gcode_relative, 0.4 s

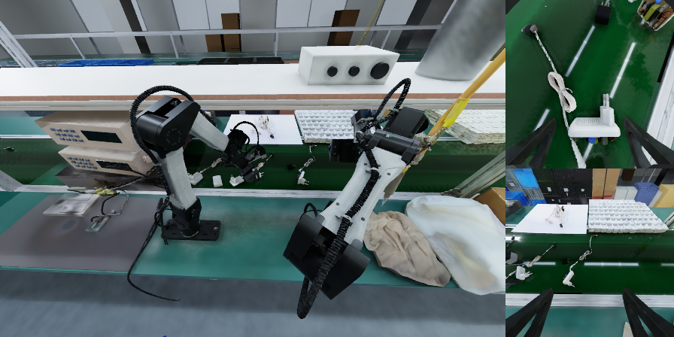R 192 -284 235, 85 0 -53, 1 -100 0, 94. L 290 29 20, 24 -52 -82, -90 -43 1, 94. Camera -252 0 559, 72 4 -69, 4 -100 -2

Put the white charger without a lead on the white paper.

T2 G91 G1 X-0.3 Y0.2 Z-0.2 A0.0 B0.0 C0.2 S94.0
